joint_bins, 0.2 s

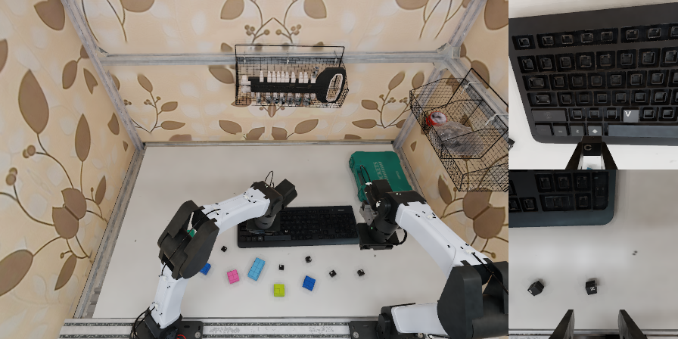R joints 6 80 57 -67 1 6, 221 -284 104, -1 0 -100, 0 -100 0, 36. L joints -46 118 90 -59 -11 -44, 302 40 63, 17 9 -98, -2 -100 -10, 14. Camera -123 52 905, 63 1 -78, 0 -100 -1

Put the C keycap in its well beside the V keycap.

128 128 128 128 128 128 98 126 135 137 125 127 123 0
